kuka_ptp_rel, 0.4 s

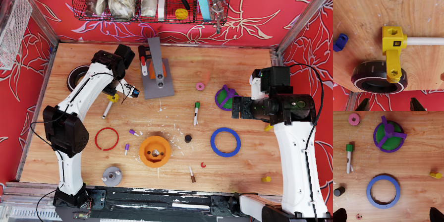R joints 3 83 92 -78 0 2, 306 -293 249, 37 0 -93, 0 -100 0, 93. L joints -20 126 116 -78 -27 87, 434 230 124, 19 42 -89, -96 28 -7, 43. Camera 24 -38 890, 38 2 -93, 5 -100 -1

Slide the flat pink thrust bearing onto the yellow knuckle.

L: PTP_REL {A1 2.12, A2 -1.42, A3 -4.31, A4 4.47, A5 4.25, A6 2.81}
L: GRIP(44.0)
